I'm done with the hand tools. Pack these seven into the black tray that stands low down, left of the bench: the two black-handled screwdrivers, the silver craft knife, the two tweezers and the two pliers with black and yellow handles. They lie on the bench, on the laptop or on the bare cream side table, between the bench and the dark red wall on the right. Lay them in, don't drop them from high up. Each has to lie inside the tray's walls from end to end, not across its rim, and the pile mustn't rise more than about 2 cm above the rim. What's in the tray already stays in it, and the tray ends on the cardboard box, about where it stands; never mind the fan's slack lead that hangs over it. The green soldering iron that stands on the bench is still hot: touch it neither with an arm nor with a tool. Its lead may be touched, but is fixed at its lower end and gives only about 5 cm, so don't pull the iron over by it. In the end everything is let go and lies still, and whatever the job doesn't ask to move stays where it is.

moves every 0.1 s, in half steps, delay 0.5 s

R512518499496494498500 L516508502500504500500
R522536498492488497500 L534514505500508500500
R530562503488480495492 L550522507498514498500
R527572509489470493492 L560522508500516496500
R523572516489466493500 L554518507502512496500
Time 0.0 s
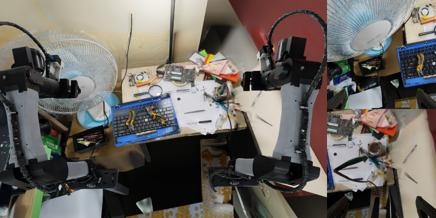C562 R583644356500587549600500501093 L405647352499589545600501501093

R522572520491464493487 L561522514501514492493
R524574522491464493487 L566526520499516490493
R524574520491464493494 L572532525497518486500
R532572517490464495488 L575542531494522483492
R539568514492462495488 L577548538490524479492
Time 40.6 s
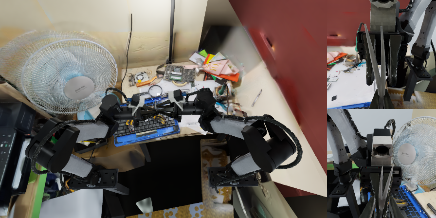C562 R490664342400500499499501600021 L491671341600502503503496400006

R524486546475526494500 L460566516500476522500
R525480551478528496500 L453566526502474524500
R525480553476530496500 L446568535503472526500
R525486551476530496500 L444564537501472526500
R525482551476530496500 L440562538501474528500
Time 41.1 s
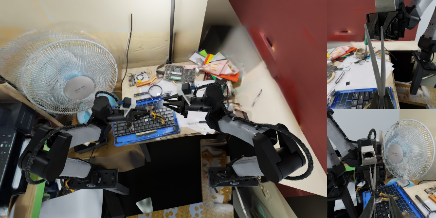C562 R498660348401503513513509599021 L481677343599509515515501401006

R527482551478530496500 L436560540501476528500
R527482551478532494500 L429556543503476530500
R529482551478532494500 L425550545503478530500
R531482551476532494500 L424550543503480530500
R533484551476532496500 L422554541499482530500
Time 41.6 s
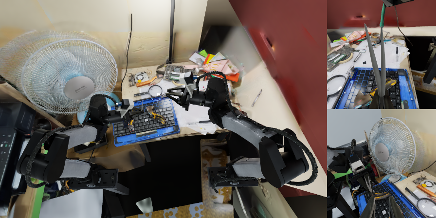C562 R500657356404507526527519594021 L474686350593521530529506405006

R533486551476532496500 L420556534497484532500
R535492552476530496500 L419554528497484534500
R535494554476530494500 L415554524495486534500
R528500541480524494500 L441544510494490524500
R528508541478524494500 L439544504492492525500
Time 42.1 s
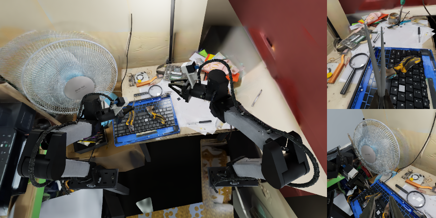C562 R504652366411515542545528585021 L459694360581536546543518411006

R534510543478526494500 L432544499491492527500
R539506554476528494500 L415546504491490531500
R547506559476530494500 L410550495489490533500
R551508559475530494500 L411552481485490535500
R551514553475528494500 L418550474483492534500
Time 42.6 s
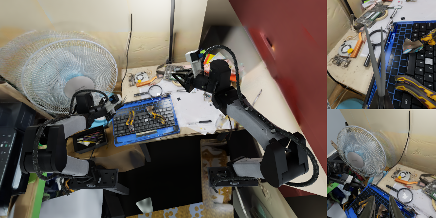C562 R508649374418522553557535574021 L445700366568550554547526416006

R557518552473528491500 L419548464481494534500
R561522550473528491500 L420546454481496534500
R562522548473526491500 L422546450479496532500
R568528545473526491500 L425544443479496532500
R570534541471524491500 L428540439479498532500
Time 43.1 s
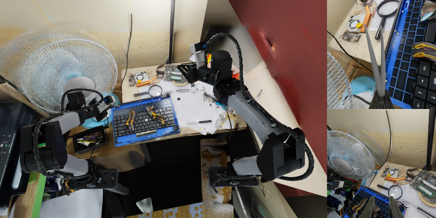C562 R516648385429532563570540559021 L428706367551564557548534419006

R575536537471524491500 L430536437479498532500
R577540534471522491500 L432538431479498532500
R578542526471520491500 L435544427477498530500
R578544522471520491500 L437550422477498530500
R557534512479514492500 L460544432480500520500
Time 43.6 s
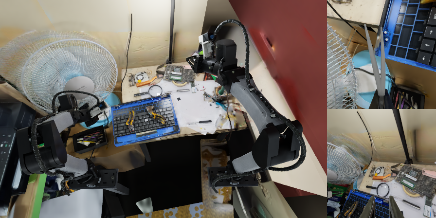C562 R527651394441544567580543542021 L412714361533579552544536418006

R556534507479512492505 L464548434480500518500
R562536504479512492505 L460552438480500520500
R575540509477514492500 L450562433478498522500
R564536506481512492500 L461556442480498516500
R564540500477512492500 L469560449483498514500
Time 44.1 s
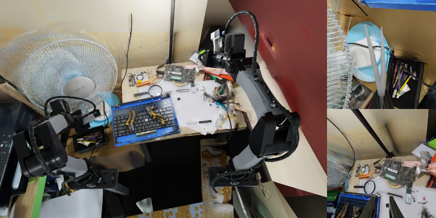C562 R540656401451556567586545525021 L400719353516588546539537416006

R569542495475512490500 L472562455485500513500
R575544495473512489500 L472566457485498513500
R586550488471516489500 L476564461487498511500
R586556482469516491500 L479558470491498509500
R579554477469514491500 L484550476493498507500
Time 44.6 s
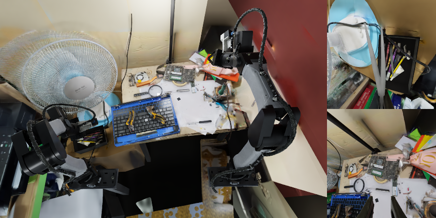C562 R552662402460567563589544510025 L390727344501593537534534412006

R579552475469514491500 L488550479494498503500
R579552471467516491500 L490548481494498503500
R573548471469514491500 L494546479492498501500
R576552467469516491500 L496546480494498499500
R576554463467516491500 L498548482494496499500
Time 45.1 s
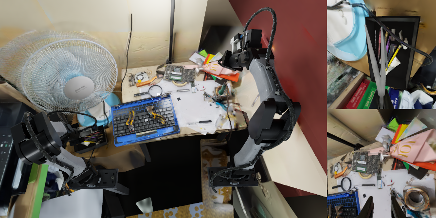C562 R566669402469576556591540496025 L385736340494595531531532410006

R574552463469514493500 L498546482494496499500
R576552463467516493500 L500546484494496497500
R576554459467516493500 L499544490
R568550458469514493500 L501542492
R571554455467516493500 L499540494
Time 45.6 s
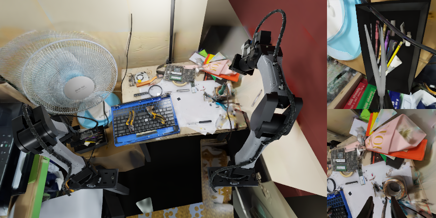C562 R581677398479587545592533478025 L382744340490595530530531410006

R571554455467516493500 L498540496
R569552456467516493500 L501540494496498498500
R569556452467516493500 L503542494
R569558448467516493500 L505540492
R565558448466516495500 L507538493
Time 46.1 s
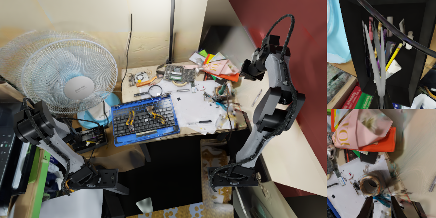C562 R595686394487594531590524463025 L381752341490595529530530410006

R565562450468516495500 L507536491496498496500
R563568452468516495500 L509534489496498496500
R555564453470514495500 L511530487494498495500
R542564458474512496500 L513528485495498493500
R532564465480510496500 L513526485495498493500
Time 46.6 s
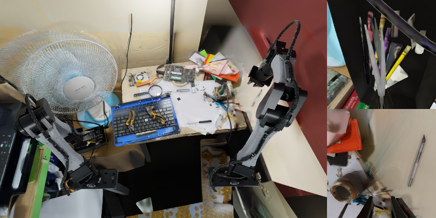C562 R608696388494598517586514451025 L379758343488595529530531410006

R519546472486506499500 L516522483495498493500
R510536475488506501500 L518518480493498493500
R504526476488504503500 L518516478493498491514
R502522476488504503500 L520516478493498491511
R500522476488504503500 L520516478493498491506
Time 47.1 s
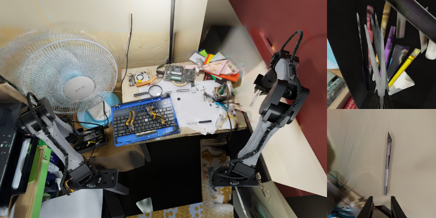C562 R618706383499600505582504443025 L377762344487595530530532410006

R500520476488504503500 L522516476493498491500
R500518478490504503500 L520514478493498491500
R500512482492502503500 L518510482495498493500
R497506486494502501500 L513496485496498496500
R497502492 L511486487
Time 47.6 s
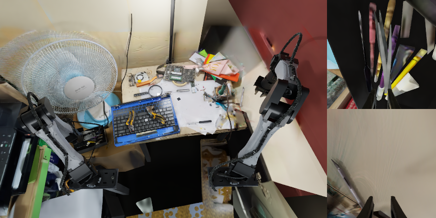C562 R619708383500600504582503443025 L377762345487594530529533410017

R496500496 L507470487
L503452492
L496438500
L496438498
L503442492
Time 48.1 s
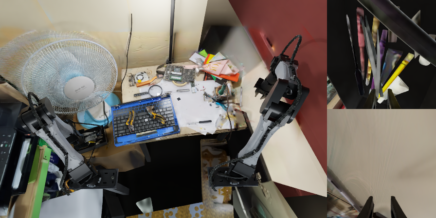C562 R620711380499600500581501441025 L380764341490596526532528409017

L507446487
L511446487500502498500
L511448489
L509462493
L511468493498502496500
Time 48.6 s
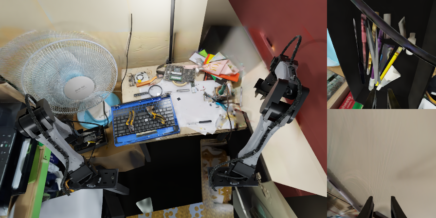C562 R620711380499600500581501441025 L381755340489596527531530410017

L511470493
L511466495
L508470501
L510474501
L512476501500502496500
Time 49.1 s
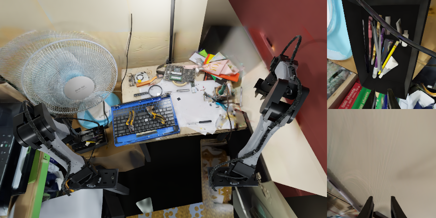C562 R620711380499600500581501441025 L382747338489596527532529410017

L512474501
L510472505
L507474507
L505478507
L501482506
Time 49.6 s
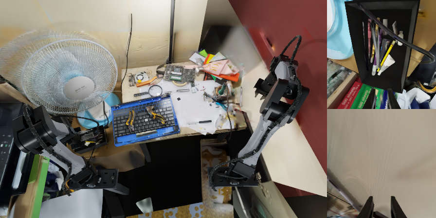C562 R620711380499600500581501441025 L384743337490596526532527409017

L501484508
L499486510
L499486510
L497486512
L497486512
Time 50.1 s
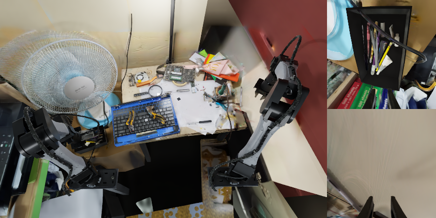C562 R620711380499600499581501441025 L385741336492597525532526409017

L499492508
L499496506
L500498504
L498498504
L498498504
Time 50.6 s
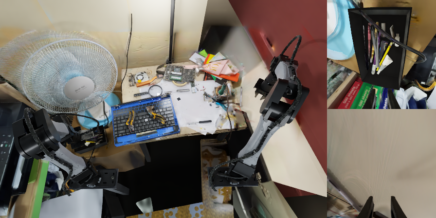C562 R620711380499600499581501441025 L385740336491596525532527409017

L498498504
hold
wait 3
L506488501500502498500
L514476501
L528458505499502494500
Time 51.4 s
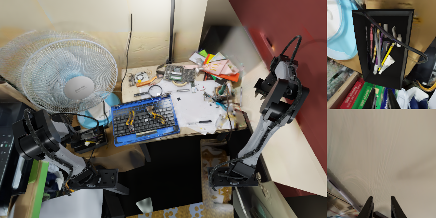C562 R620711380499600499581501441025 L385740337492596527531528409017

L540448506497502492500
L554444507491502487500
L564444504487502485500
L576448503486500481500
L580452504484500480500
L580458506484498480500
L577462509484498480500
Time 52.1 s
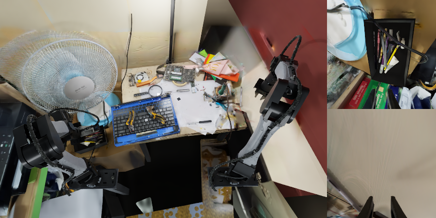C562 R620711380499600499581501441025 L389730341493595530528530409017

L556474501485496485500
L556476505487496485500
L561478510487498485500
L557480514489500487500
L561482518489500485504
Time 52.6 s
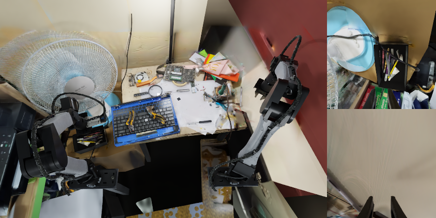C562 R620711380499600499581501441025 L404719347503597526526524406017

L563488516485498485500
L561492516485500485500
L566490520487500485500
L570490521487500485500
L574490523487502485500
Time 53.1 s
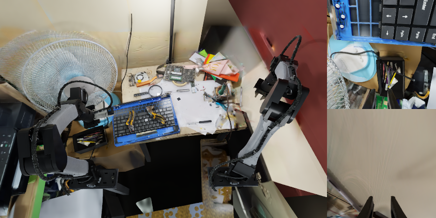C562 R620711380499600499581501441025 L416712352511597523525520405018

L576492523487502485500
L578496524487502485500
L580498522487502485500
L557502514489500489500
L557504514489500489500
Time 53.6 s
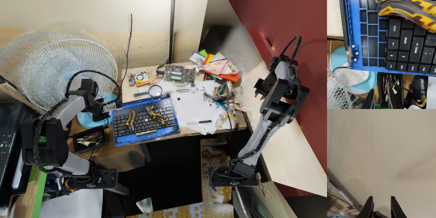C562 R620711380499600499581501441025 L430707358521596519523514404020

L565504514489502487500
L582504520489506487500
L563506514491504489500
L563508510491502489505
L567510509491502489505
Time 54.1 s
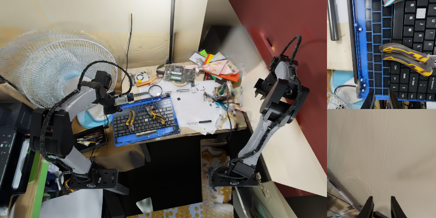C562 R620711380499600499581501441025 L444705363529595515521509403020

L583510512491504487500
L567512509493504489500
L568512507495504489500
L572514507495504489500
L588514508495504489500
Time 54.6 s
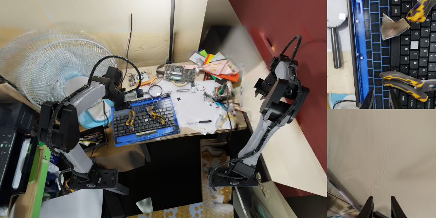C562 R620711380499600499581501441025 L457703366535593511517505402024

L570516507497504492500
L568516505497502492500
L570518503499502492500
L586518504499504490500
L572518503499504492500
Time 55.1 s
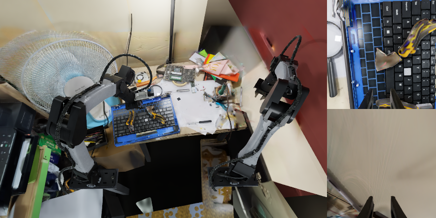C562 R620711380499600499581501441025 L473704366542591506512501401025

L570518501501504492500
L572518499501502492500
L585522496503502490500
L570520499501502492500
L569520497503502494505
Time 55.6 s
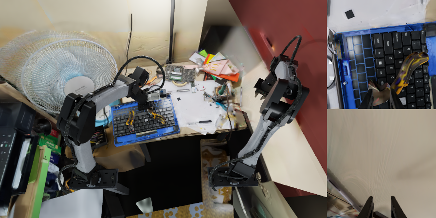C562 R620711380499600499581501441025 L488705364546589503507499400025

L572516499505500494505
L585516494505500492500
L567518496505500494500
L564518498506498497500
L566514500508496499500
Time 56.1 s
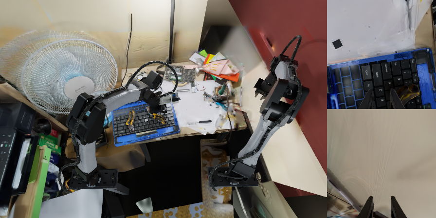C562 R620711380499600499581501441025 L501706360549587501504499400027

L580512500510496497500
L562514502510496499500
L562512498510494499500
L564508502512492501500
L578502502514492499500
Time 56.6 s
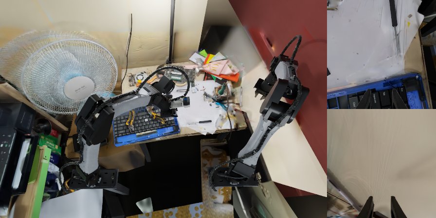C562 R620711380499600499581501441025 L515706356553585501501500400029

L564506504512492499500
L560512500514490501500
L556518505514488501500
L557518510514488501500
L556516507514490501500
